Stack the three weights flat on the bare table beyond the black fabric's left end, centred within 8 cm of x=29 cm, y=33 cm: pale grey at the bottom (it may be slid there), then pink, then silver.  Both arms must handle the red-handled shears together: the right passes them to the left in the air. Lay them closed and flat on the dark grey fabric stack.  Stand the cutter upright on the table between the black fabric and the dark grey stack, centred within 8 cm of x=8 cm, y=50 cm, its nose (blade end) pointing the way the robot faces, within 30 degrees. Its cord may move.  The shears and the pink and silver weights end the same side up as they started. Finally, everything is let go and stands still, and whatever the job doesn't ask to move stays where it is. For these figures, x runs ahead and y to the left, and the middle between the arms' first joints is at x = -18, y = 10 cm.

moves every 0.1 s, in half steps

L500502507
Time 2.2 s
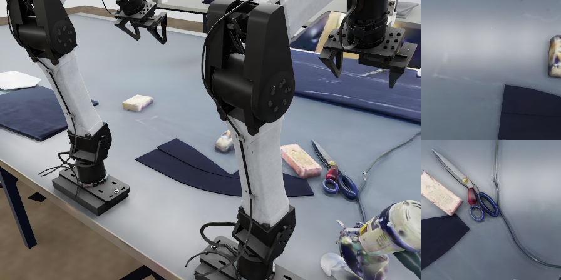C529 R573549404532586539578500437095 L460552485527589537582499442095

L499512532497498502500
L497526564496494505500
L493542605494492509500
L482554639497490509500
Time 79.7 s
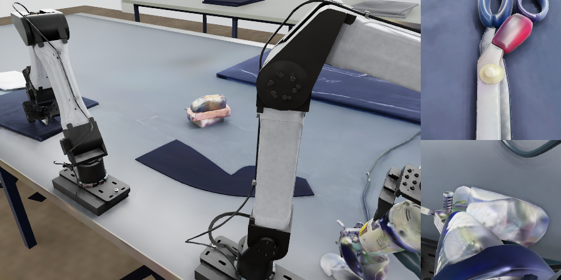C529 R576592350486595527583526450081 L354623519454562564581501558059

R493450514508502497490 L518400476
R494424521507502486490 L527390475501502502535
R495398525506502472490 L541396471499506498535
R488394551507506474490 L562418471494512494518
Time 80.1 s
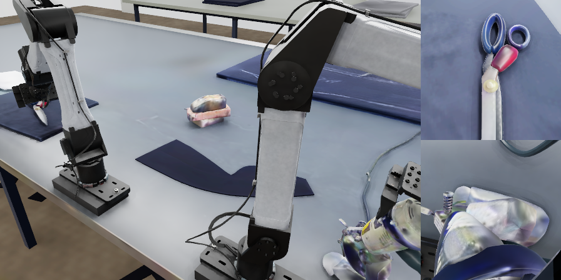C529 R577590350488596526583524450081 L357605516453559565581501558094

R480398578509508477490 L577438475491518494500
R469408598514510486490 L589458482487522492500
R461424607518514498490 L594468486485526491500
R459434609518520502490 L593466484486526493500
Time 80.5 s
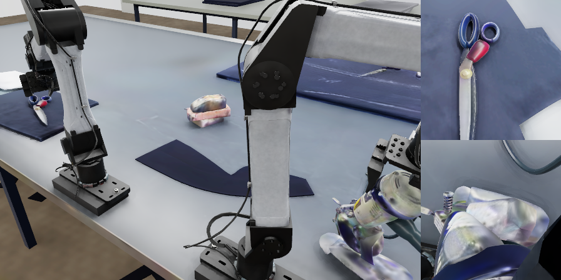C529 R575585361489597523584521450081 L370598513461563567586500550094

R461440612518522505490 L591460485487526494500
R462442614519522500490 L592452487489528498500
R464442615521524496490 L590450488489528498500
R464444612523524492490 L587444490490528499500
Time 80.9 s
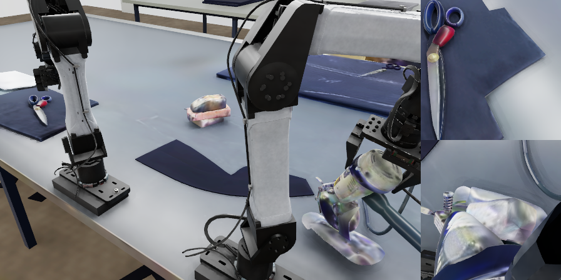C529 R570584375486597522581524447081 L384593511472569567592500539094

R470444614527526490490 L584438493493526500500
R477444614528526488490 L584434493493526500500
R482444615530524487490 L584436490493526500500
R485442618532524486490 L585436487491526501500
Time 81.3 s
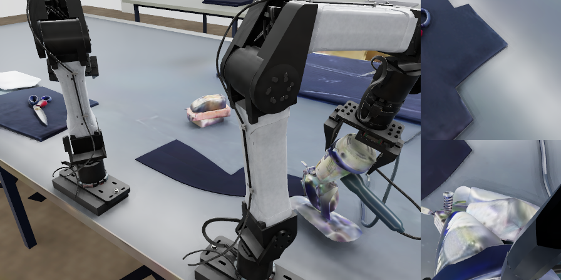C529 R566584389487597521578523442081 L397586510482572566596500527094

R486440620533522485490 L585440484491526501500
R486438620534522487490 L583440484491524501500
R488436620536522486490 L582444479491524501500
R493434624536522486490 L580448476491524504500
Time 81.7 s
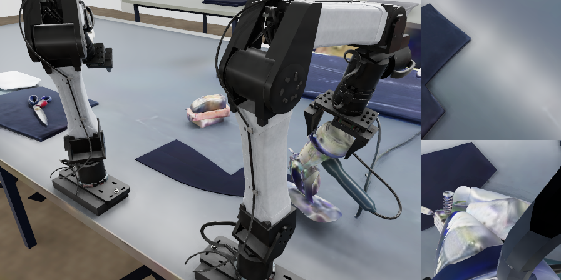C529 R560584402488597522574523437081 L412580509493576564599499512094

R497432626536520486490 L581452473491524504500
R502430630538520485490 L580456469490524507500
R506420635541522482490 L579458467490526507500
R507412637544522480490 L578460465490526507500
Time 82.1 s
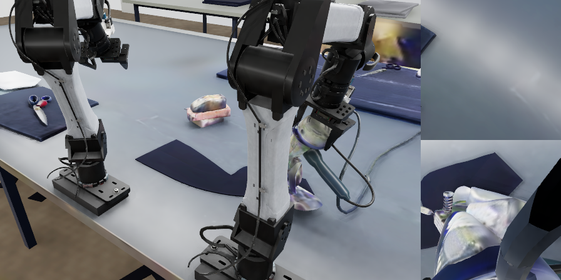C529 R555586412487597519571523433081 L424577506501580560600500498094

R515410613544518480490 L547466474494516506500
R507408613546518482490 L549466472497516507500
R501406617544518483490 L555466471496518508500
R491406628544518483490 L573458469496522508500
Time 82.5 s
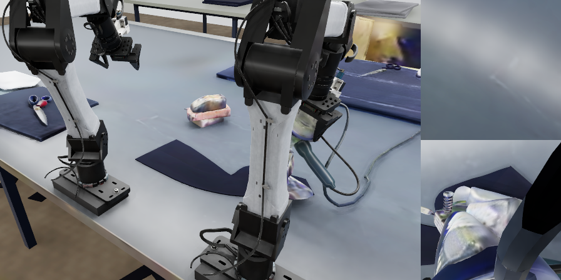C529 R551586423491598519566520428081 L436575501507584554599503484094

R498404616548512485490 L551460479499514506500
R496400620552514487490 L545466477497514507500
R493396624552516487490 L551474476494516509500
R503396610551514486490 L543474481496512508500
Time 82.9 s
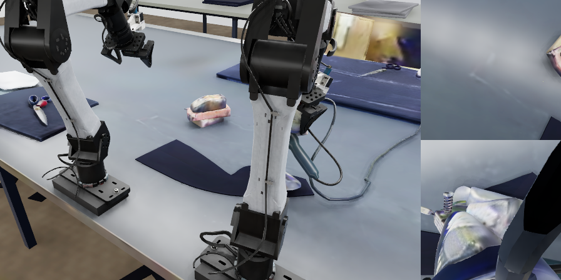C529 R547587432492598519563519425081 L447572498511585551596504472094

R494394621553512486490 L549474480497514507500
R502394602553510486490 L523480485498506504500
R497390615552512487490 L539474484497512507500
R503390603552510487490 L527476490499508506500
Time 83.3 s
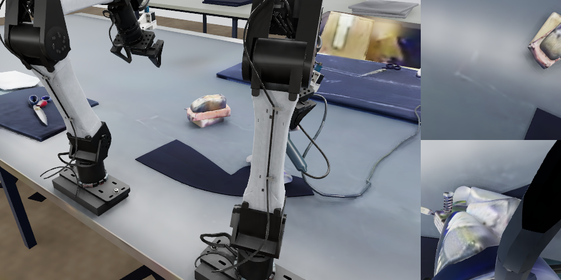C529 R543587438494598519561519423081 L454570495513587548593505465094

R495388619554512488490 L547472484497514507500
R501388603554510488490 L526478488499508506500
R492386615554510488490 L542474484497512507500
R501384603556508490490 L526478488499508506500
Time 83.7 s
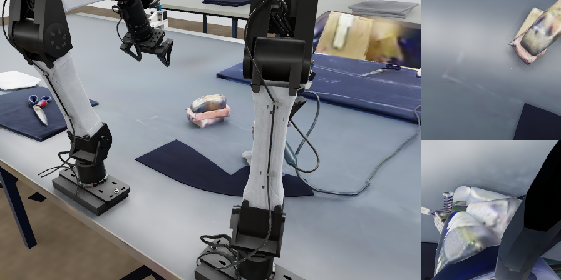C529 R540587445495598519558518421081 L461569493515588544590506457094

R507384591556506490490 L514478493501504504500
R499382604556510490490 L524478489500508507500
R501380595554508491490 L519478490502506506500
R503382592554506491490 L516478495502504503500
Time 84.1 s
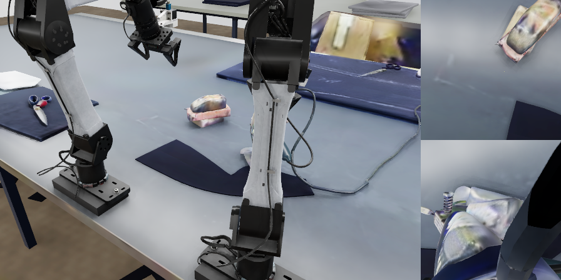C529 R538587449497598519556517419081 L466568492516589542587507452094

R491380606557506491490 L524478489501508504500
R496378596555506492490 L519478492501506504500
R500378591555506492490 L516478495502504503500
R506378578557504491490 L501484497
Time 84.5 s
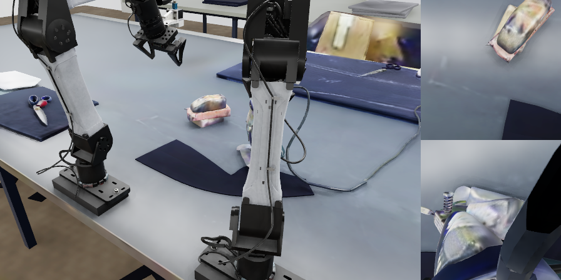C529 R536588454497598519555517418081 L469567491516590540586508449094

R499376592555508492490 L518480491501506504500
R499376592555506492490 L521478491501508504500
R499376589557504491490 L517480493502506503500
R503378577558502493490 L501484497
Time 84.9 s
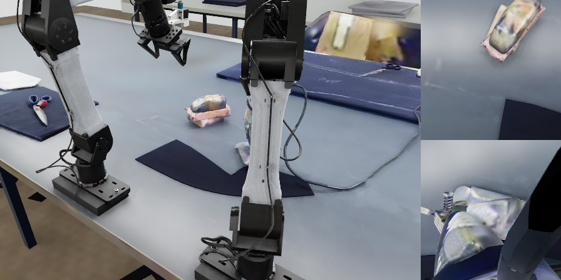C529 R534588457498598519554517417081 L472567490516591539584508446094

R494376593556506494490 L501482497502500503500
R499376592556506494490 L502482496
R499376589556506494490 L502482499
R501376578558504493490 L497484499
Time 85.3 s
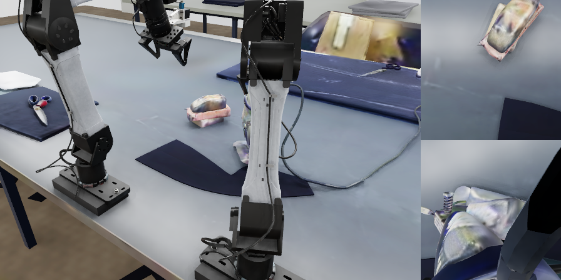C529 R533588460499598519552517416081 L472567489516591538583509445094

R508374569556504494490 L496484501
R511372567556502494490 L496484501
R509372568556502494490 L497484502
R495378590555504492490 L504484499504502502500
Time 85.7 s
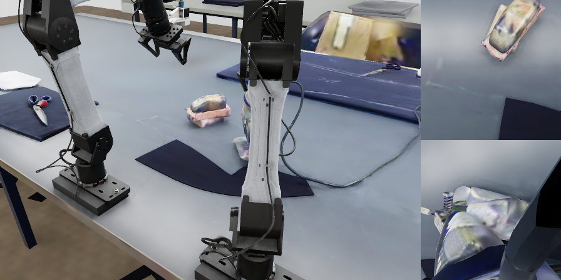C529 R533585462499597523551520417081 L472565490515591539583509446094

R487390597551506493490 L509490496
R483424590543506496490 L509496496
R486472576532504498490
R494512557522504500490
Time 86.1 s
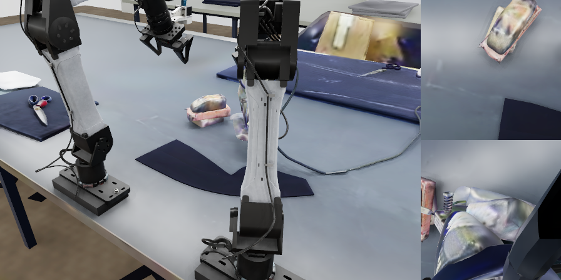C529 R530577469501594534550529419081 L474565489515591540583510445094

R503528548518504498490
R506524549522502497490
R508512555527502497490
R509492561531500496490
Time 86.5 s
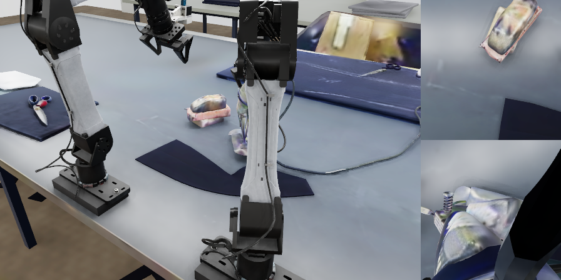C529 R529587467500596528549524416081 L473564489515590540583511445094

R509478564534500497490
R508484555528500496490
R507498543519500497490
R507500536515500497490
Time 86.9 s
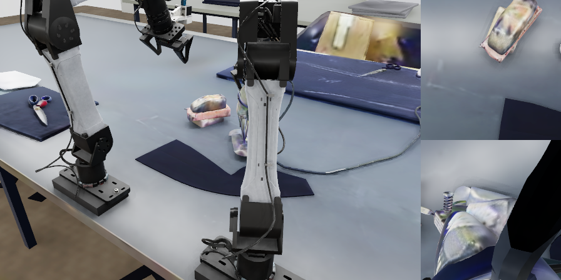C529 R529588469501595530549526417081 L473564489515590540583511445094

R507504529512500497490
R505506526511500498490
R505506523509500496490
R507504524509500496490
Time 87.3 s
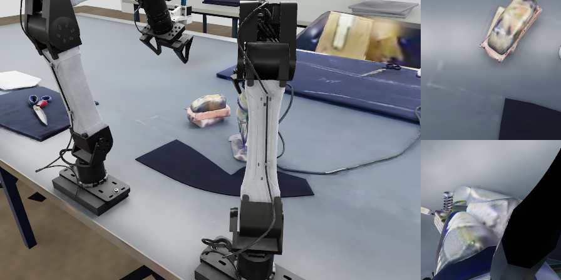C529 R529591468500596527549523416081 L473564489515590540583511445094

R505504523509500496490
R506508520508500497490
R507514517505500497490
R505516516
R505516516503500498515
R505516516503500498515
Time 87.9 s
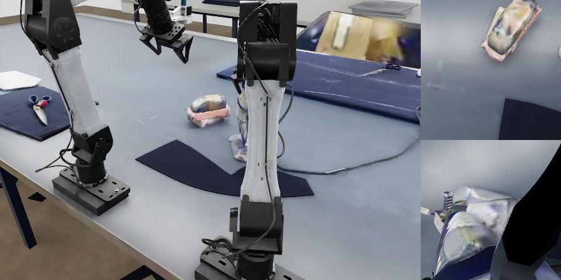C529 R529591469500596528549524416088 L473564489515590540583511445094

R505516516503500498513
R506522506
R505524504
R505524504
R503524505
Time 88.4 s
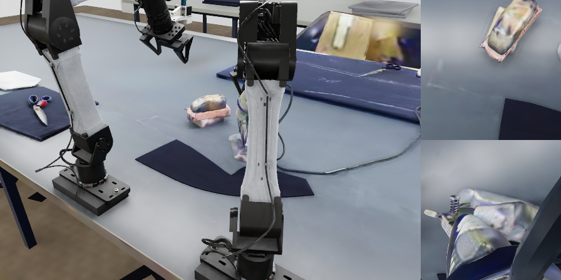C529 R529590470501596530549525417094 L473564489515590540583511445094

R502524503
R501522502
R500518500
R499516496
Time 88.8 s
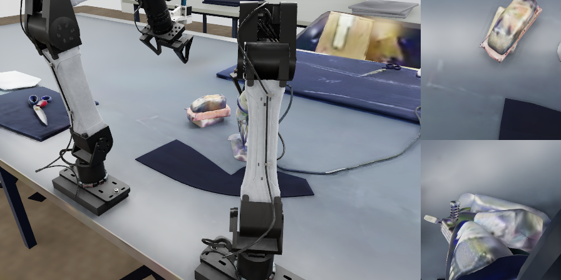C529 R530591471502595531549526417094 L473564489515590540583511445094

R497514495
R497514495
R497512495
R498512494
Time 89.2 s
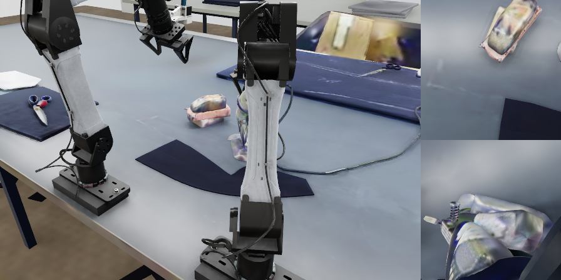C529 R530592471502595531549526417094 L473564489515590540583511445094

R498512494
R498508494
R499506491
R499502491
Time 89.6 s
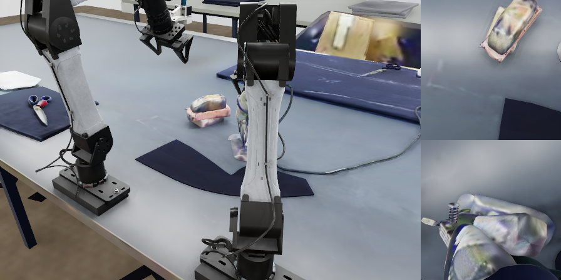C529 R530593471501595531549526417094 L473564489515590540583511445094

R499500491
R499500491
R501500490
R502500492
R500500493
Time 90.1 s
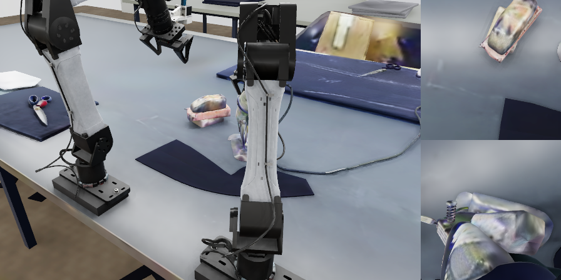C529 R530593471501596530549525417094 L473564489515590540583511445094

R499500496
hold
hold
hold
R501494490497500499500
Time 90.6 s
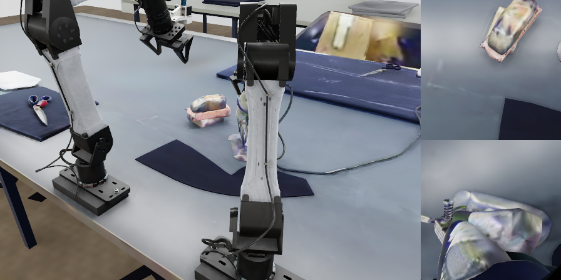C529 R530593470501596529549524416094 L473564489515590540583511445094

R500490478493500500500
R498474472493500500500
R499456469493500500500
R498430472
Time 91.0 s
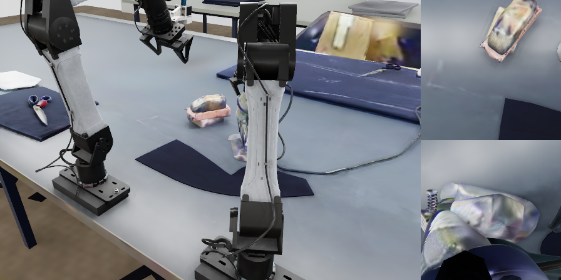C529 R529593467500597523549520415094 L473564489515590540583511445094

R500410474
R502398477506500498500 L502500499498502501500
R504388481512500497500
R504392485515500497500 L503500498
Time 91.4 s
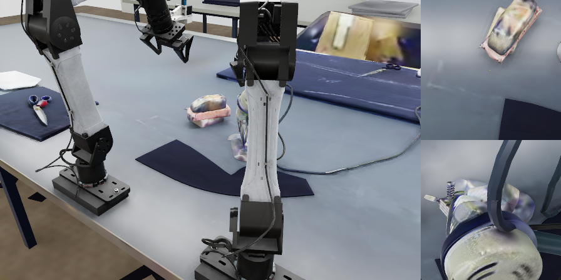C529 R529580465501597525549522416094 L474564489515591540583511445094

R517406465510498493500 L523504485496508505500
R532418443505496489500 L544506476496512508500
R542426429501494487500 L555508471493514512500
R555434423502492482500 L558510469494512516500
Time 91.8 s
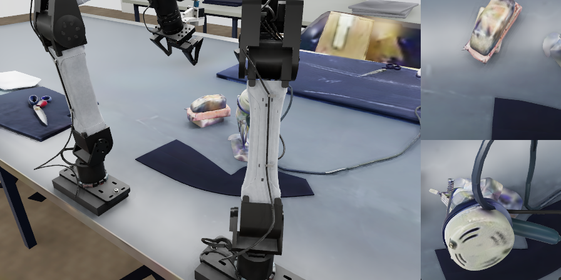C529 R532572460502597526551522417094 L481564486516592537578512438094

R560448420501490480500 L560510467495512518500
R561462419500490478500 L562510464494512521500
R562470420500488478500 L561512462494514521500
R563472425500488478500 L559512463495512522500
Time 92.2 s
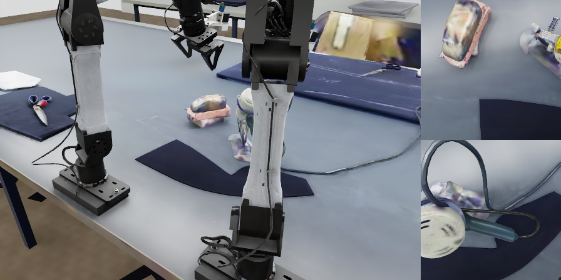C529 R541567448508597525556516419094 L494565480512594533569516430094

R562470428502488477500 L557514462497512524500
R564468429503488476500 L557512462498514523500
R564468429503486476500 L555514464498514523500
R563468432505486475500 L552514463500514522500
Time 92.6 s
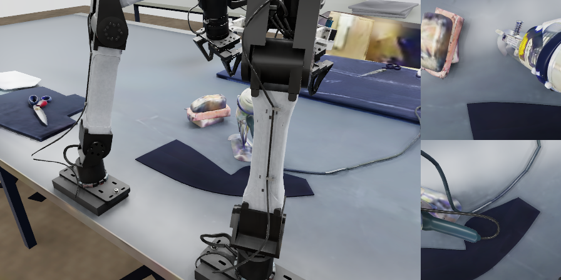C529 R550565436514596523561510421094 L507567474508595531560521422094

R562468435505486475500 L553518465502512518500
R560470439505486475500 L549522465503510515500
R556472446506488477500 L542524472505506511500
R545476459506490479500 L531520482506504508500
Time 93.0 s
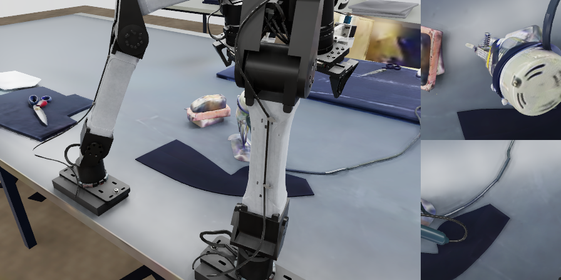C529 R560562424522595524565504424094 L519569467506595532551525417094

R534478472505490482500 L523520487504500507500
R527480482504492485500 L519518492503496505500
R523482487506494487500 L517518493501496504500
R518484488507496488500 L514520496501496504500
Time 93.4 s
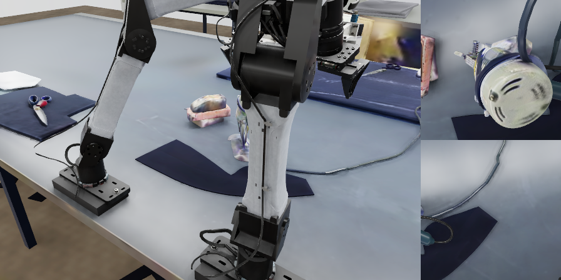C529 R563561420525594524568501427094 L524571464506594533550526417094

R517482489508498490500 L509518496502496506500
R515480490508498490500 L507516496502496506500
R514480493508500490500 L509516496
R513482491508500490500 L507516496501496504500
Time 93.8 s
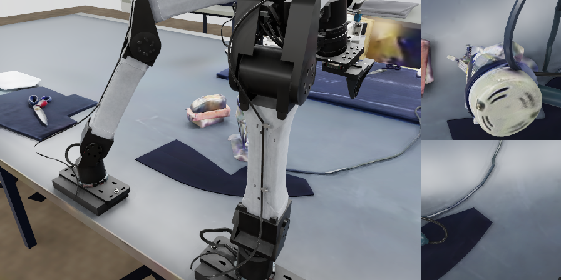C529 R565561419526593525569500428094 L526573463506594533550526417094

R511484495507500493500 L502516499501496504500
R509484496507500493500 L500514500501498504500
R507484500507500493500 L498512501
R506484501507500493500 L499510503
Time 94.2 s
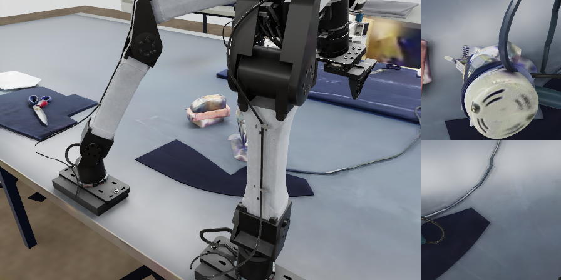C529 R565561418526593525569500428094 L527573463506594533550526417094

R506484501507502493500 L499510503
R506484501507502493500 L498510504
R506486501507502496500 L497510502502498506500
R504492499505502497500 L497510502
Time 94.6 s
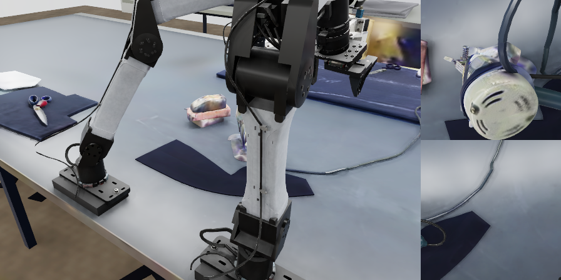C529 R565559418528592527569500428094 L527574463505594533550526418094

R503496501 L497510502
L494506502
L494502502
L496500501
